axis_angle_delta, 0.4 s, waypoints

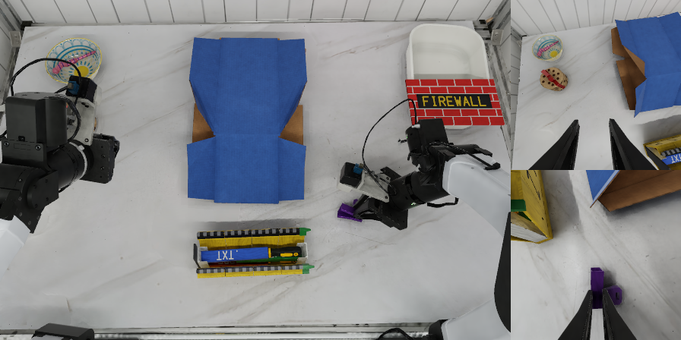R 265 -198 30, -2 55 -83, 96 -23 -17, 15. L 324 256 199, 62 -11 -77, -18 -98 0, 41. Camera -7 6 846, 40 0 -91, -1 -100 0

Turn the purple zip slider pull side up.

right position: -0.2 0.0 -0.1; rotation: -0.59 0.79 -0.17 0.5; gripper: 3.4
left position: 0.0 0.0 0.0; rotation: 0.44 0.90 -0.01 0.1; gripper: 4.2
